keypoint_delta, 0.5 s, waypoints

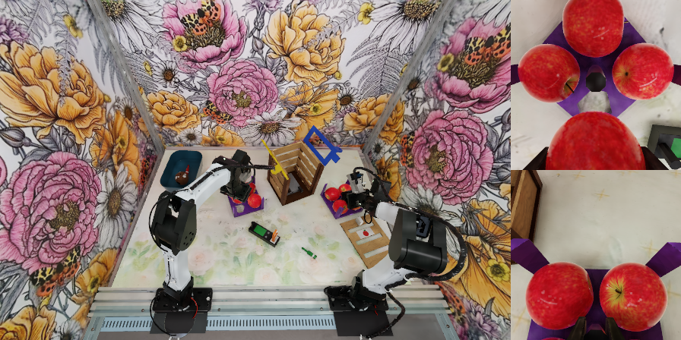R 412 807 539, -26 64 72, 95 4 31, 16. L -63 770 499, 10 98 18, 90 -1 -44, 63. Camera 879, 1 77 64, 100 -1 0

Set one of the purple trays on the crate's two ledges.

R501476503505483515492480512 L500500500495500502505500497
